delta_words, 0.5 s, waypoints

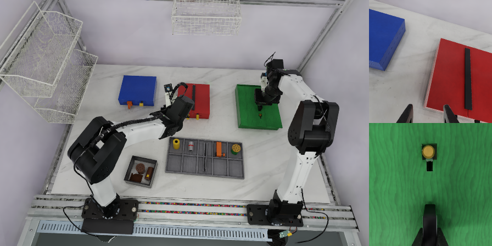R 370 783 573, 1 97 24, 100 0 -6, 12. L -26 732 522, -4 56 83, 97 -17 16, 32. Camera 853, 2 86 51, 100 -2 0

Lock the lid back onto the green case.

R away 4 tipaway 0 close 12 L right 0 tipaway 0
